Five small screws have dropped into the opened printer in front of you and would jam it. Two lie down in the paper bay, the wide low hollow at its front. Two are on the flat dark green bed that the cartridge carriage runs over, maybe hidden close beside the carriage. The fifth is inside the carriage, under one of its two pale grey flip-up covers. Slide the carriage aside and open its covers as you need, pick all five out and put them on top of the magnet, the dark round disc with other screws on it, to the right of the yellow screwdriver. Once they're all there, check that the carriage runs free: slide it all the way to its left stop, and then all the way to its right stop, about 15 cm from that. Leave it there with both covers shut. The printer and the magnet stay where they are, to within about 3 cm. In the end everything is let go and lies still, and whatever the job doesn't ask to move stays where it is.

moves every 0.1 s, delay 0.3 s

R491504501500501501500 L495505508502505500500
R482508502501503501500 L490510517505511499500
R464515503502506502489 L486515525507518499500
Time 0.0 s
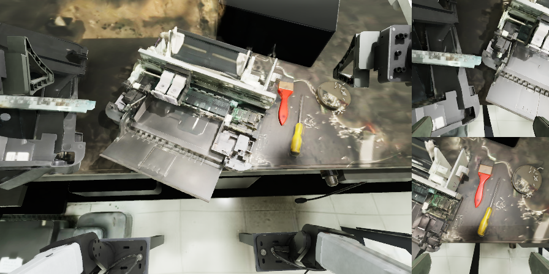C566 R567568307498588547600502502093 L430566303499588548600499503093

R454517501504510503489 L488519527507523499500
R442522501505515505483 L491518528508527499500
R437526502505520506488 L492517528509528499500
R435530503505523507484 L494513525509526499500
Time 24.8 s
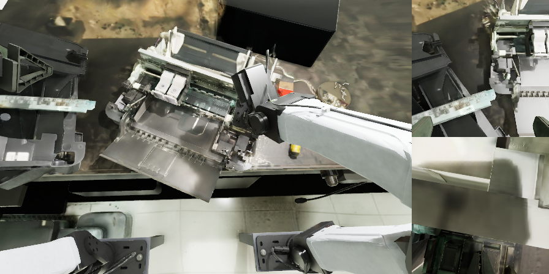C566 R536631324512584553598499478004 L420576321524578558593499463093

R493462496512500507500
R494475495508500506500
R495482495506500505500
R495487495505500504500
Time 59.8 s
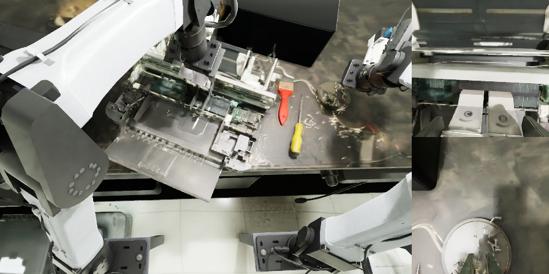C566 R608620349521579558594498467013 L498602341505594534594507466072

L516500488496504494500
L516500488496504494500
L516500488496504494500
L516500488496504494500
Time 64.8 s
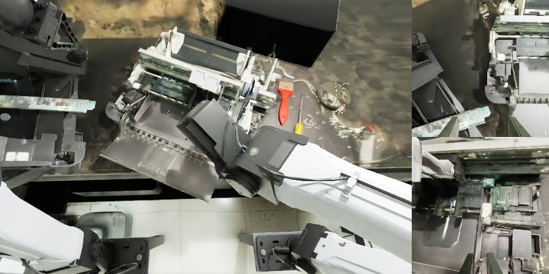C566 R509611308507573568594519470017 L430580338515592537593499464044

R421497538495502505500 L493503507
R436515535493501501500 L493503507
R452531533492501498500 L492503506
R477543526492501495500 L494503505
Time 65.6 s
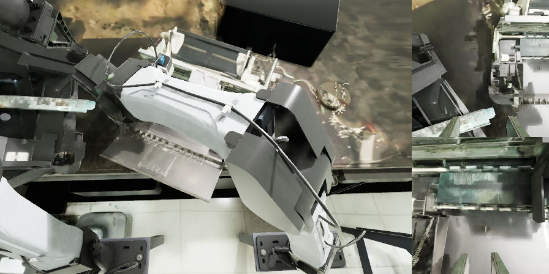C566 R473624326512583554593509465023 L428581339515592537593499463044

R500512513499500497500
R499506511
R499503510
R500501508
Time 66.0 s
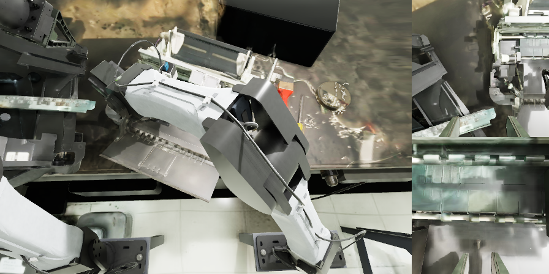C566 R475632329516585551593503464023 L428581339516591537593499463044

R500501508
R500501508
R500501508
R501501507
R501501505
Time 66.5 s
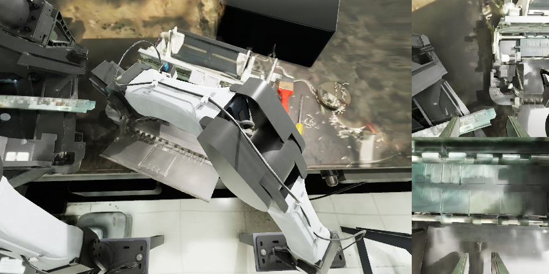C566 R474632330516585550593503464023 L428581339516591537593499463044

R501500503
R501499502
hold
hold
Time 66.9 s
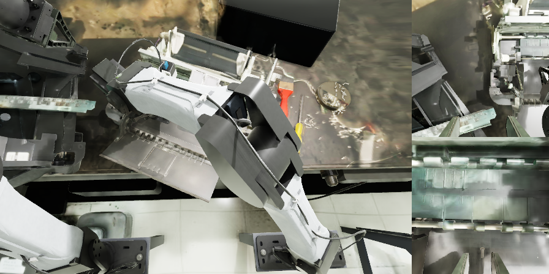C566 R474632331517585550593503464023 L428581339516591537593499463044

hold
hold
hold
hold
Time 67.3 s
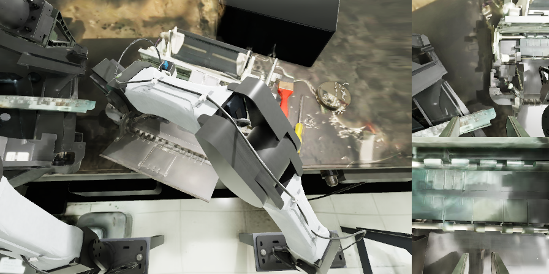C566 R474632332517584551593503464023 L428581339516591537593499463044

R500505500500500499500
R501511501
R501512501499500498500
R501512500
R502510499
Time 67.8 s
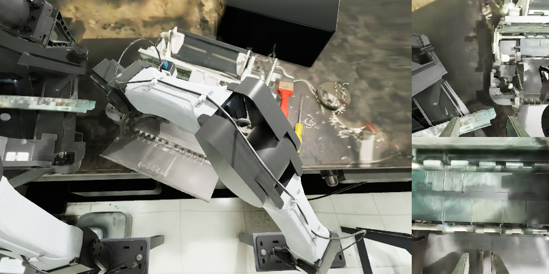C566 R475633332518584551593502464023 L428581339516591537593499463044

R502507499499500499500
R502507499
R502509499498500498500
R502508499
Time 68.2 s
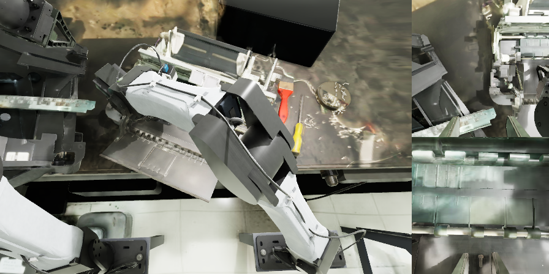C566 R475636332519584550593500464023 L428581339516591537593499463044

R501506499
R501503499
R501503499
R501503499
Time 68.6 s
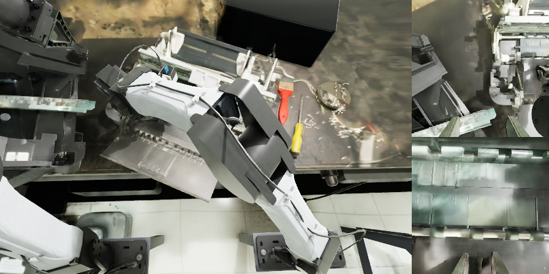C566 R475637332520584550593499464023 L428581339516591537593499463044

R501503499
R501503499
R501503499
R501503499
R500503499
R501503499
R500503499
R500503499
R501502499500500500495
R500501500500499500495
R501501499499499500492
R501501499499500500492
R502500499499500500493
R502500499499500500495
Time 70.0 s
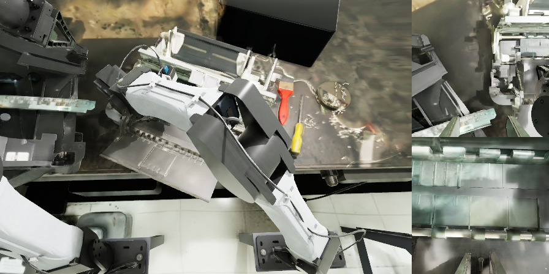C566 R475637332520584550593499464016 L428581339516591537593499463044

R502500499499500500495
R502500499499500500495
R498488498501500502500
R496477497503500504500
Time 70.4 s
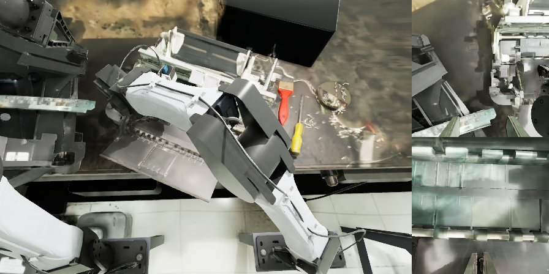C566 R474637332519584550593500465004 L428581339516591537593499463044

R493464493505500507500
R490451489507500509500
R488444487508500510506
R485441488509501512500
R487451488508500510500
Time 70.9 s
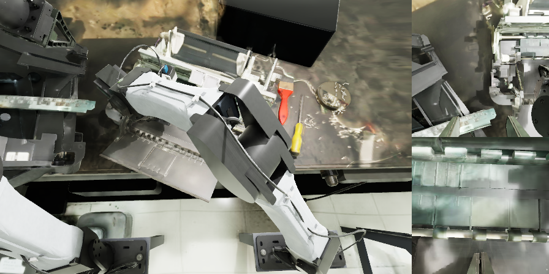C566 R476636332520584550593499464004 L428581339516591537593499463044

R490460490507501509500
R493469492506501507500
R495473494505501506500
R495474494505501505500
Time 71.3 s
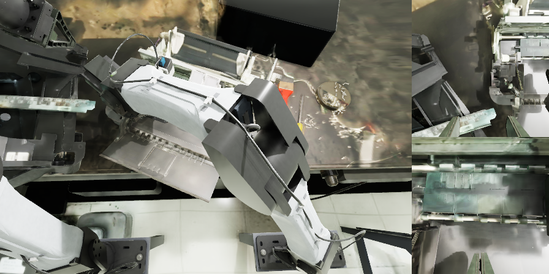C566 R473626330514583553593507465004 L428581339516591537593499463044

R495474494505500505500
R495474495505500505500
R495474494505500505500
R495476496505500505500
R497482499504501503500
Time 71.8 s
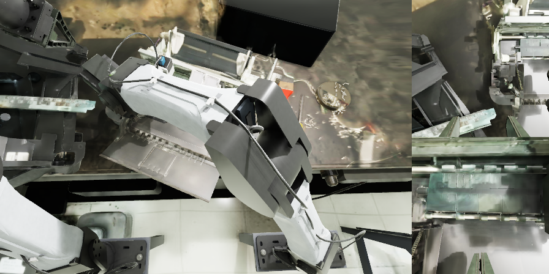C566 R473625329514583554593507465004 L428581339516591537593499463044

R499493501
hold
hold
R500502501
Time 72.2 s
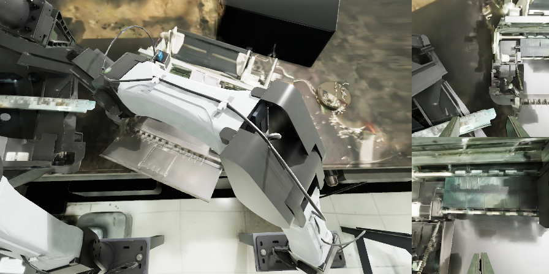C566 R471619328511581557593513465004 L428581339516591537593499463044

hold
R499502500
R499502500
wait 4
R507493495501500502500
R516485490502500503500
R538478481504500504500
R553469476508500505500
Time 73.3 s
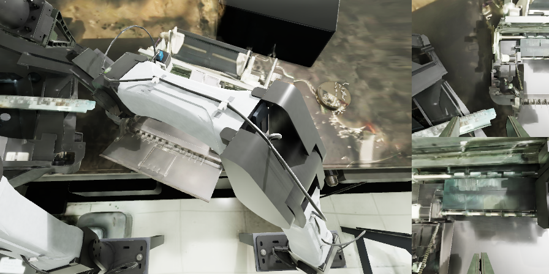C566 R471619328511581557593513464004 L428581339516591537593499463043

R570469474510501504500
R580477475511502501500
R589488476510503497500
R591493477510502496500
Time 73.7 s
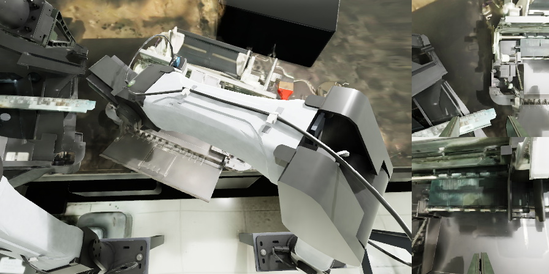C566 R484612320506578563591521466004 L428581339516591537593499463043

R591495483511502496500
R591496488511501495500
R590502500505499492500
R588509508499497490500
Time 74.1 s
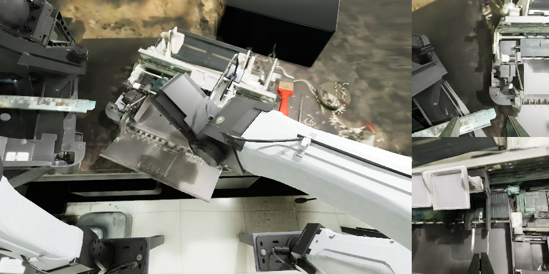C566 R513607313507569572589528464004 L428581339516591537593499463043

R578517520492492489500
R568523526488488490500
R559526534486484491500
R554526539486483493500
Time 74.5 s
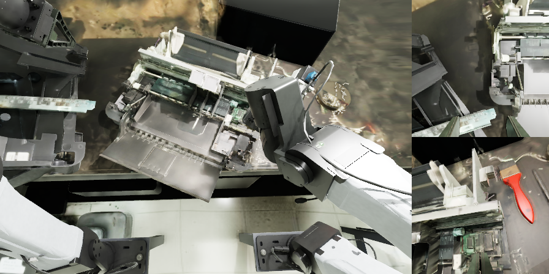C566 R546605317519563576586527456004 L428581339516591537593499463043

R551515547490483495500
R553506551494484495500
R555506552494485495500
R557507552494486495500
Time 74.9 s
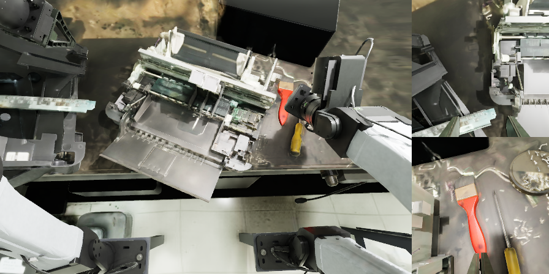C566 R571615329523573564588512454004 L428581339516591537593499463043

R555509549495487496500
R552510544495488496500
R539519533494489498500
R529527525493491500500
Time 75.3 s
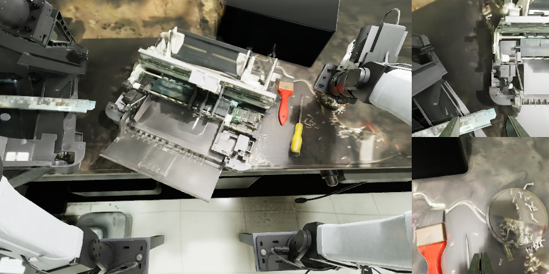C566 R593618346524577559591503459004 L428581339516591537593499463043

R513532513493492503500
R504532505493494504500
R499523502496495504500
R499515503498496504500
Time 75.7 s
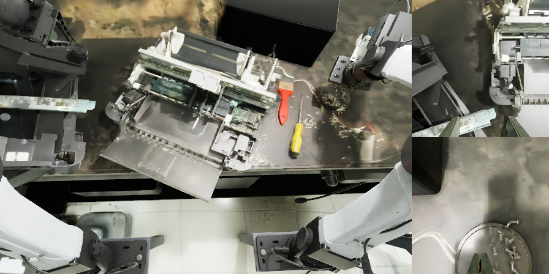C566 R605627354523582552593497463004 L428581339516591537593499463043

R499506504501496503500
R499502504502497503500
R500500504502497503500
R500500503502497503500
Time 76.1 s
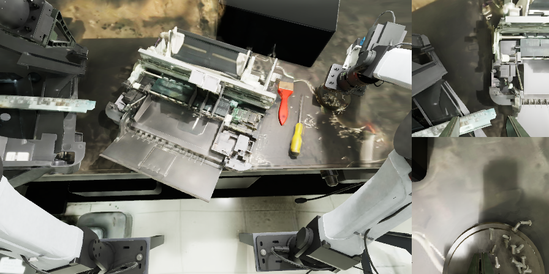C566 R605634353521586547593497465004 L428581339516591537593499463043

R500500504502497503500
R500500503502497503500
R500500503502497502500
R500501502
R499501502
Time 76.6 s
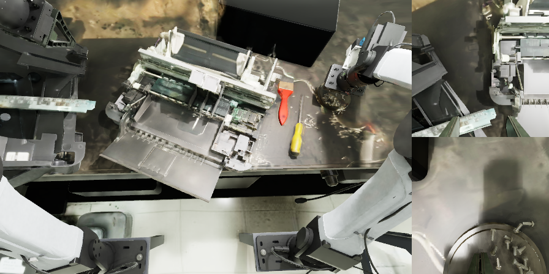C566 R605634353519586548594498466004 L428581339516591538593499463043

hold
hold
hold
hold
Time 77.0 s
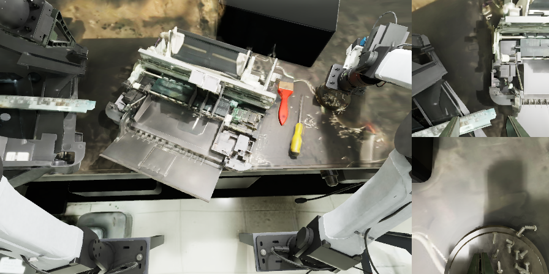C566 R604634354517585549595500468004 L428581339516591538593499463043

hold
R501500499499501500514
R500500499499501500511
R501499500500501500505
hold
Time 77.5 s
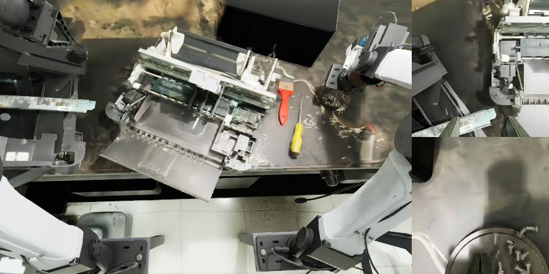C566 R605634354517585550595500468008 L428581339516591538593499463043

R501486501502501498500
R502473502505501497500
R495459496506494495500
R488445490506488493500
R478445480500474491500
R469458471491462490500
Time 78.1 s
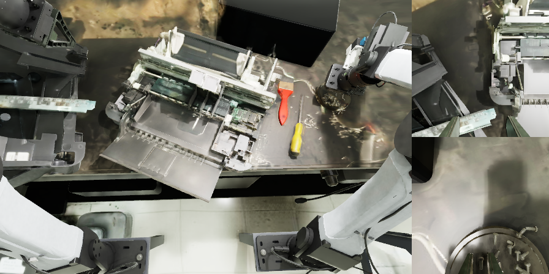C566 R604633354517585550595500468015 L428581339516591538593499463043

R462474466485453490500
R460476468486448489500
R460469471489445489500
R458465472491444489500
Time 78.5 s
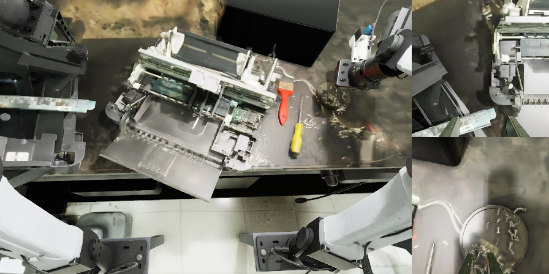C566 R598621343508590542600493497015 L428581339516591538593499463043

R457465473491443489500
R457469471490444489500
R459474472489444489500
R461477471488445488500
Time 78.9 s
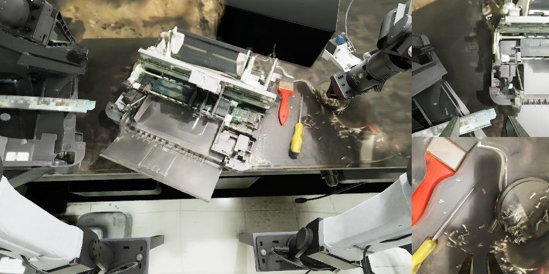C566 R585616330495597522587494549015 L428581339516591538593499463043

R457479471492446486500
R452481470496446484500
R442484469501447481500
R436491463502448480500
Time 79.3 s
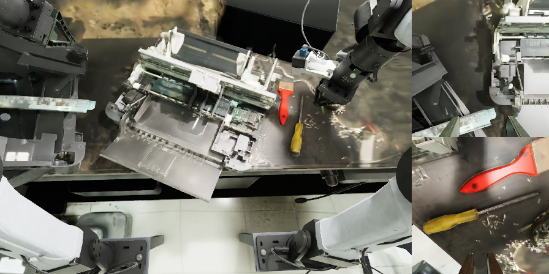C566 R570611321496600501547501588015 L428581339516591538593499463043

R434498464502450479500
R437501467503451478500
R441503476505453477500
R445503481506453477500
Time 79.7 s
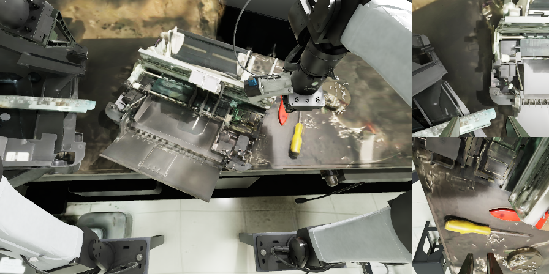C566 R546606312511599506489496599015 L428581339516591538593499463043

R447506495510457479500
R446512506512460480500
R454516520514464482500
R461515529516466483500
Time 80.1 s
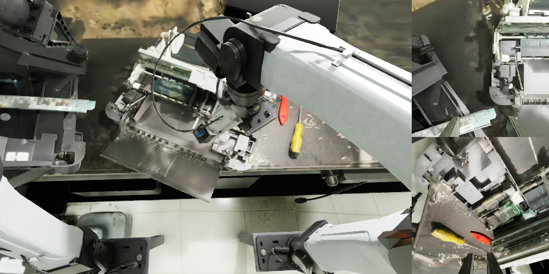C566 R521606307521595523439495579015 L428581339516591538593499463043

R478514533513474486500
R492518532508481486500
R505521526504488488500
R513523523501493490500
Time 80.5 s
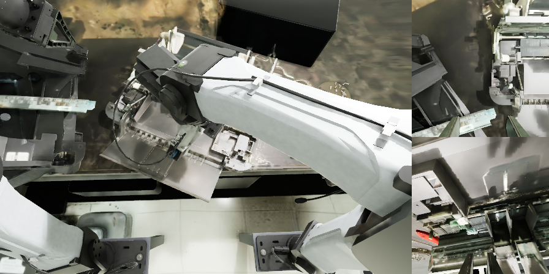C566 R503611317517587547416489553015 L428581339516591538593499463043

R518519516500496492500
R517518509499497492500
R513515500498498493500
R511512496498499494500
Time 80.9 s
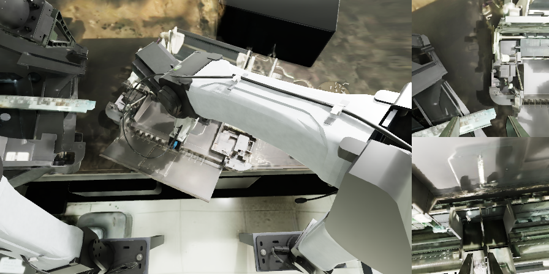C566 R501615327516583553411489544015 L428581339516591538593499463043

R511510495498499495500
R511510495498500495500
R510510495498500495500
R510509495498500495500
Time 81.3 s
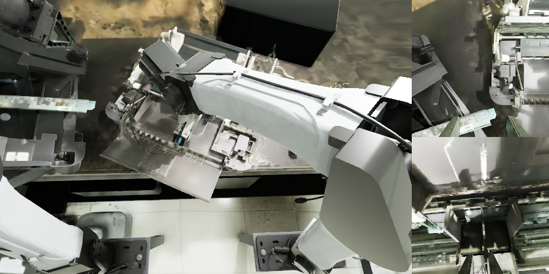C566 R502617328517583553410491543015 L428581339516591538593499463043

R508507496499500496500
R506504498500500497500
R503502499
hold
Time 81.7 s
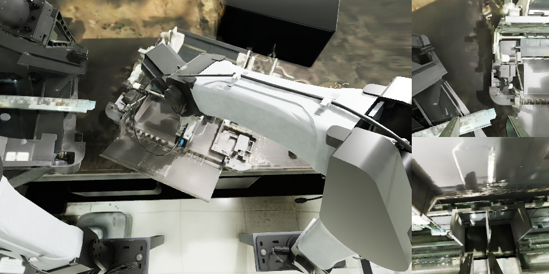C566 R503619327519583552410494543015 L428581339516591538593499463043

hold
hold
hold
R500501500
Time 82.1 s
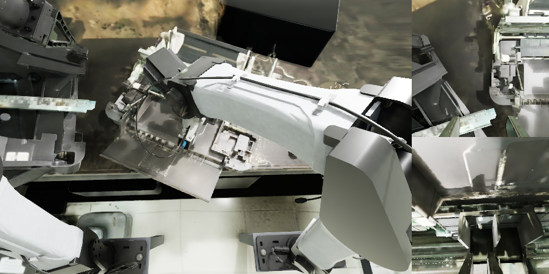C566 R504619327521583552410496543015 L428581339516591538593499463043

R499503499
R499504499499500500500
R499505500
R499507500498500499500
R500510500
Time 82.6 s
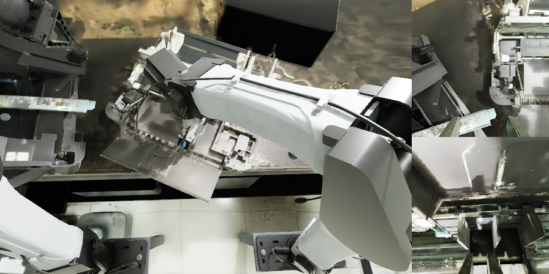C566 R504620327521583552410495543015 L428581339516591538593499463043

R500511502498500499500
R500511503
R501510505
R501509506501500501500
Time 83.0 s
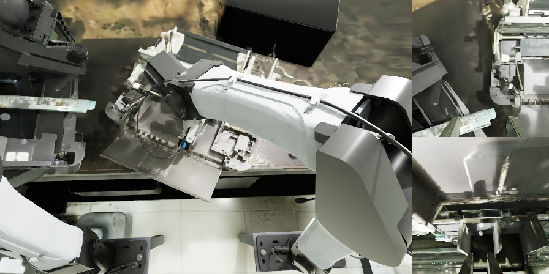C566 R504622327521583551410497543015 L428581339516591538593499463043

R501506504
R500504501
R499502499
R499502499
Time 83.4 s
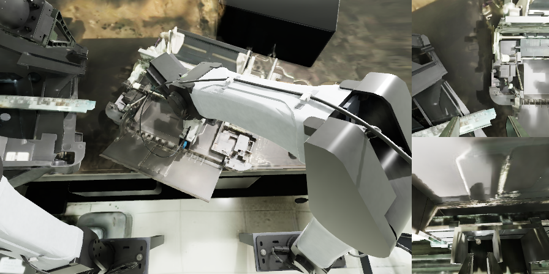C566 R505624329522582552410496543015 L428581339516591538593499463043

R498502499
R498501499
R498501500
R498501500
hold
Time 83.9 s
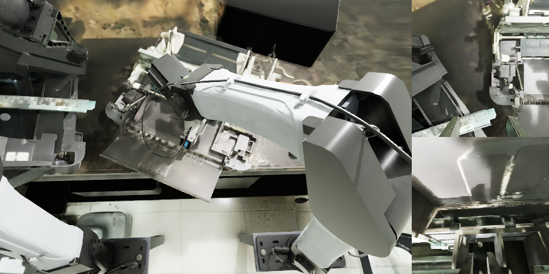C566 R505625329522582552410496543015 L428581339516591538593499463043

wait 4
R499502500499499501495
R499504500499499500495
R500505499
R501506499
R501507499498500499500
R502508499
R501508499
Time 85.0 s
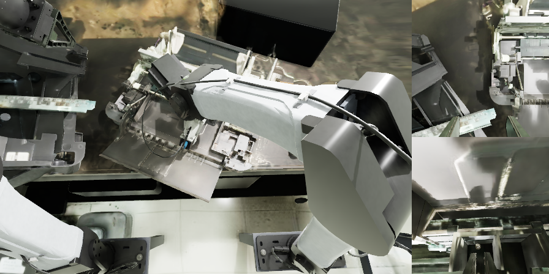C566 R505625329521583552410496542009 L428581339516591538593499463043

R501505499
R501504499
R501504499
R501504499
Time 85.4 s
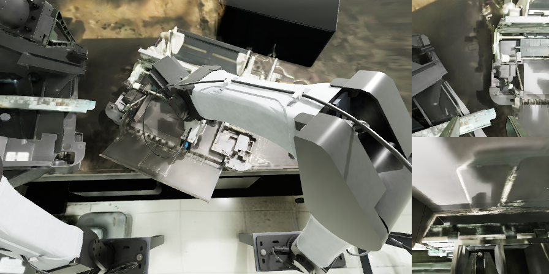C566 R505627329522583551409497542009 L428581339516591538593499463043

R502504499
R502504499
R502504499
R501504499
R502504498
R501504499
R501504498
R501504498
R501504498
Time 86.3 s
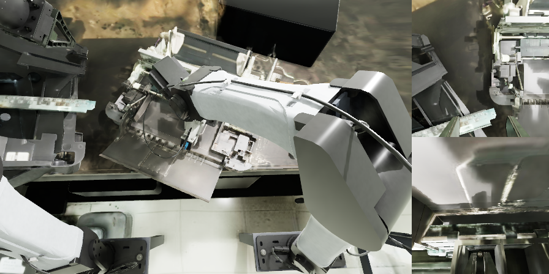C566 R505627329522583552409497542009 L428581339516591538593499463043

R501504498
R501503499499501500495
R501502499499501500495
R501501498
R501501499
hold
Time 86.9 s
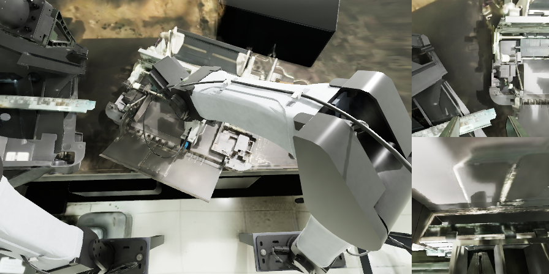C566 R505627330521583552409497542004 L428581339516591538593499463043

R500500499498500499506
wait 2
R498494500500501501500
R497489499502501503500
R495483494501500502500
R494477489500500501500
R490470484
